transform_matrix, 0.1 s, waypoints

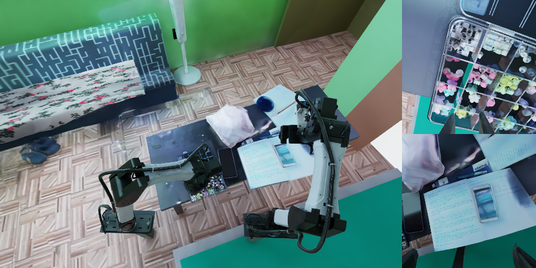R 277 -349 310, 47 1 -88, 2 -100 0, 92. L 147 16 44, -1 1 -100, 64 -77 -1, 21. Camera -142 -20 993, 52 2 -85, 3 -100 -1
right matrix: 0.883 0.018 0.470 0.277 0.015 -1.000 0.011 -0.349 0.470 -0.003 -0.883 0.310; gripper: 0.092
left matrix: 0.768 0.641 -0.005 0.147 0.641 -0.768 0.010 0.016 0.003 -0.011 -1.000 0.044; gripper: 0.021

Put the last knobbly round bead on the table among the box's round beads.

right matrix: 0.882 0.021 0.470 0.278 0.017 -1.000 0.011 -0.349 0.471 -0.002 -0.882 0.311
left matrix: 0.769 0.639 -0.008 0.153 0.639 -0.769 0.014 0.010 0.002 -0.016 -1.000 0.072
